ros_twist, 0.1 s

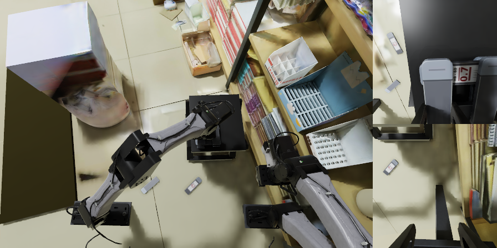R 137 -286 390, -1 0 -100, 6 -100 0, 56. L 317 -52 338, 14 0 -99, 3 -100 0, 31. Camera 72 8 1158, 33 0 -94, 2 -100 0

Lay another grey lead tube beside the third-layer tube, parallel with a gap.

right_twist: {linear: {x: 0.000, y: 0.000, z: 0.000}, angular: {x: 0.00, y: 0.00, z: 0.00}}
right_gripper: {position: 0.056}
left_twist: {linear: {x: 0.001, y: -0.002, z: 0.003}, angular: {x: 0.00, y: 0.00, z: 0.00}}
left_gripper: {position: 0.000}
